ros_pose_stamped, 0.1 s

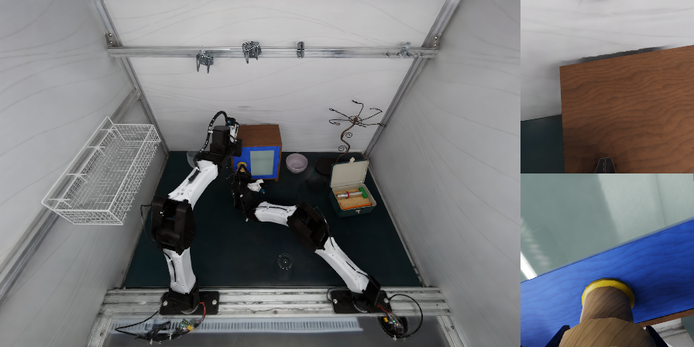R 504 143 142, 100 7 -3, -5 36 -93, 54. L 562 162 269, 89 -20 -42, -22 -97 -1, 0. Camera -130 65 883, 64 -1 -77, -1 -100 1
right_pose: {position: {x: 0.5042, y: 0.1435, z: 0.1423}, orientation: {x: -0.426, y: 0.578, z: -0.373, w: 0.588}}
right_gripper: {position: 0.0540}
left_pose: {position: {x: 0.5624, y: 0.1619, z: 0.2694}, orientation: {x: 0.837, y: -0.097, z: 0.535, w: 0.057}}
left_gripper: {position: 0.0000}

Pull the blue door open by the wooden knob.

right_pose: {position: {x: 0.5099, y: 0.1427, z: 0.1371}, orientation: {x: -0.428, y: 0.562, z: -0.403, w: 0.582}}
right_gripper: {position: 0.0139}
left_pose: {position: {x: 0.5575, y: 0.1620, z: 0.2581}, orientation: {x: 0.849, y: -0.095, z: 0.517, w: 0.058}}
